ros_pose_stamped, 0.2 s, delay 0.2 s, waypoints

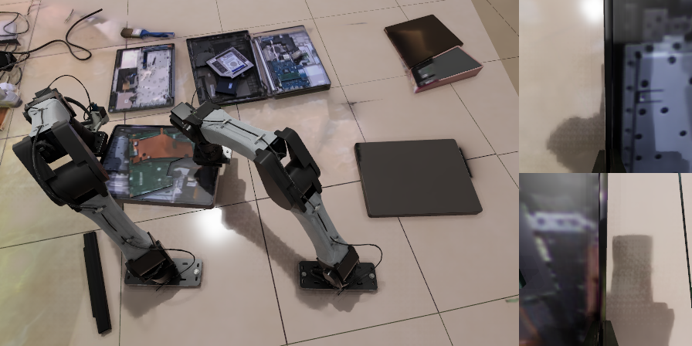R 305 105 66, 16 -2 -99, -7 -100 1, 5. L 327 457 75, 15 -2 -99, -11 -99 0, 4. Camera -146 -41 847, 47 2 -88, 2 -100 -1
right_pose: {position: {x: 0.3047, y: 0.1047, z: 0.0663}, orientation: {x: 0.996, y: -0.033, z: 0.081, w: 0.008}}
right_gripper: {position: 0.0046}
left_pose: {position: {x: 0.3266, y: 0.4568, z: 0.0750}, orientation: {x: 0.996, y: -0.053, z: 0.075, w: 0.005}}
left_gripper: {position: 0.0045}

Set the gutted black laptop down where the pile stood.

right_pose: {position: {x: 0.3072, y: 0.0047, z: 0.0663}, orientation: {x: 0.996, y: -0.033, z: 0.078, w: 0.013}}
right_gripper: {position: 0.0000}
left_pose: {position: {x: 0.3191, y: 0.3566, z: 0.0750}, orientation: {x: 0.996, y: -0.044, z: 0.080, w: 0.004}}
left_gripper: {position: 0.0000}
